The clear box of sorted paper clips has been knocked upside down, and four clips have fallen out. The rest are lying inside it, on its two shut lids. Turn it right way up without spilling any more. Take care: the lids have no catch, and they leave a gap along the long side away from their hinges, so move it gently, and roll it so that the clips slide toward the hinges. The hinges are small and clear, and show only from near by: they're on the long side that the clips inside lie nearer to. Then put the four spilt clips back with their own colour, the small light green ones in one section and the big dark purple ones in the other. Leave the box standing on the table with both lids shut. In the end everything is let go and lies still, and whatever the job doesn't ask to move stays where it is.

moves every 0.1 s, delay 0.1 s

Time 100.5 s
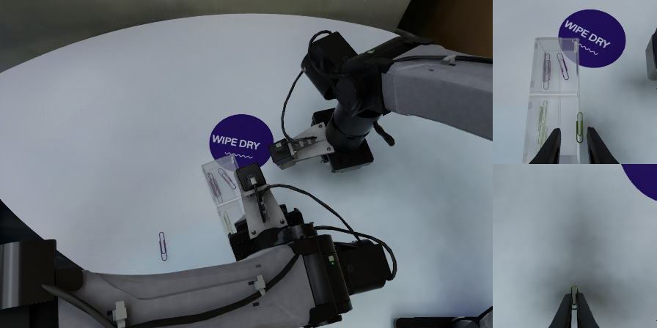C568 R538644309500600499476501597007 L505637284477577560593500536028

R495475497512521505500 L492482498494501499500
R493475495513525506500 L488477497489502498500
R488480493513527507500 L474475494483503496500
R486486494513528508500 L460476492480504495500
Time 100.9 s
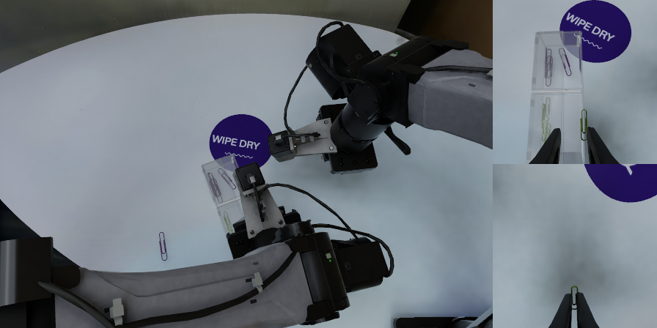C568 R536633306495599510493490599007 L504635283480582554594500535028

R489494498510523506500 L464483492483503496500
R489496501510521507500 L466491490484504496500
R488496502510521508500 L467497488484505495500
R487496500511521508500 L461499488484505495500
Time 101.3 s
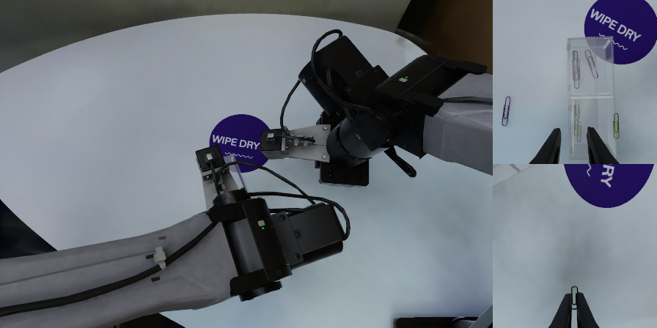C568 R533630302493598517509484598007 L492632281482589541594503534028

R483493499512521510500 L464497490484505492510
R482494500512522511500 L468498491484506490510
R483495501512521511500 L470501490484506490506
R480495499513524513500 L470505489482507489500
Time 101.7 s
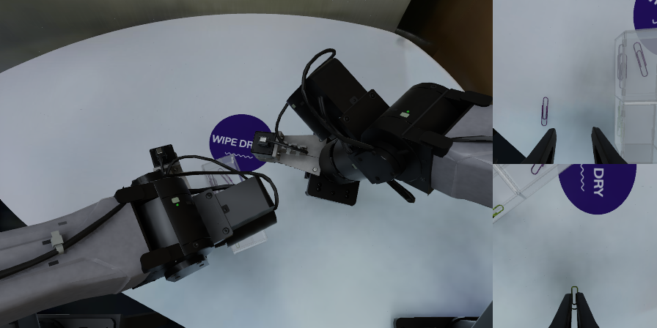C568 R528627298490596526526478594007 L475634278485596523595507532038

R477495498514526515500 L471507489480507488500
R474495496515528518500 L481507490481508488500
R473494497515529520500 L493506492483508489500
R473494498515530522500 L504501493490508490500
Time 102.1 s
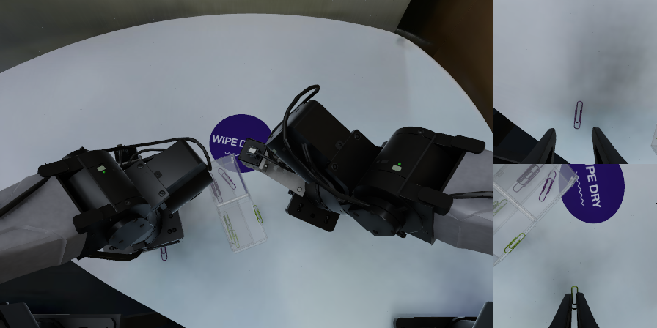C568 R521626291486592537545473585007 L465638276492600504596506529038

R472494498515530523500 L506499495494506492500
R471495498515530524500 L506499496497504495500
R471496498515529526500 L505498498499502496500
R472498499511530526500 L504498499499501496500
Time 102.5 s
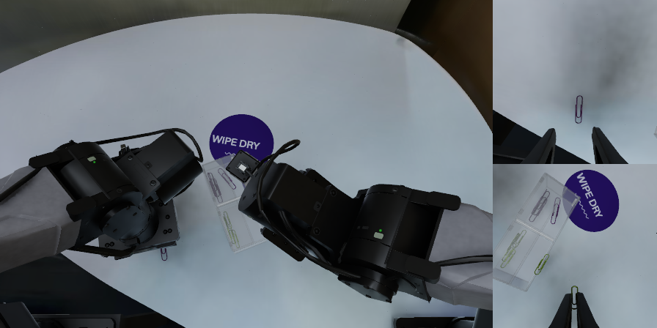C568 R514626286482586547563473573007 L466638275496600500597504524038

R474500500506530524500 L503498500500501497500
R479502504504526520500 L503498500
R482508505502523517500 L502498501
R482507507502520516500 L501498501
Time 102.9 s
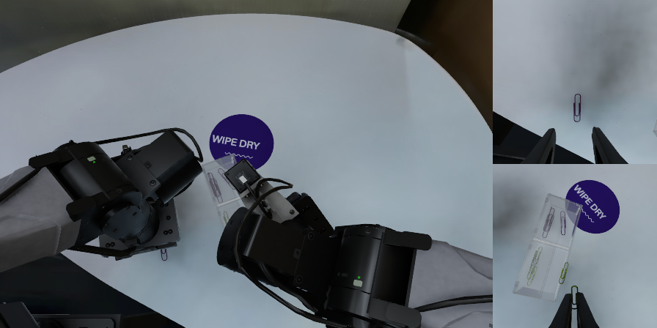C568 R509626282479582554580482557007 L466638274498600499597503523038

R481506507502518515500 L501498501
R481506507503516514500 L500498501
R482504507503514513500 L500498501
R484504508504512512500
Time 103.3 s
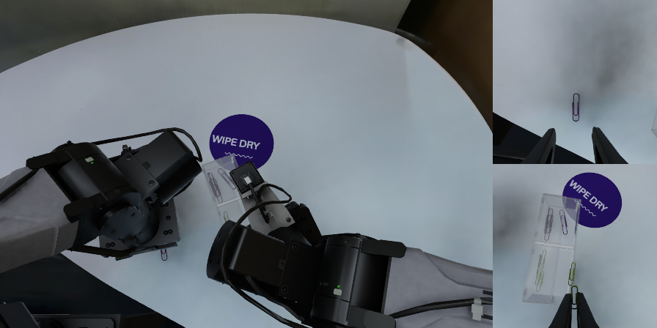C568 R507629280480582554588491546007 L467638274499600499597501523038

R486505510504511511500
R487507510504511511500
R489508510503510509500
R491507509504508507500
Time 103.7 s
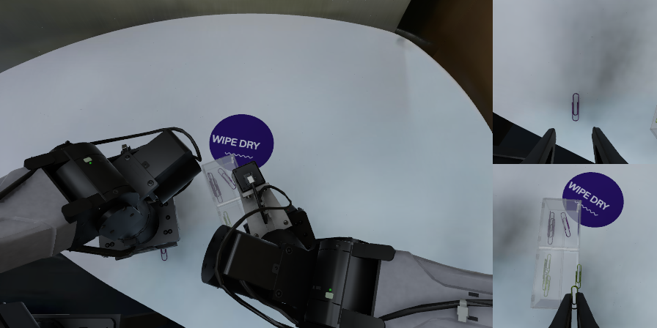C568 R505630280479581555592497540007 L467638274499600499597501523038

R493506509504506505500
R493505509504505505500
R493505508504504504500
R494506508504504504500
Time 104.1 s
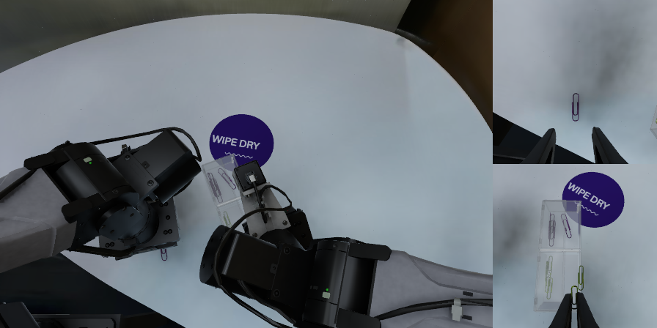C568 R505630281479580556592498538007 L467638274499600499597501523038

R495505507504504503500
R496503505503503503500
R497501503502501502500
R499500502
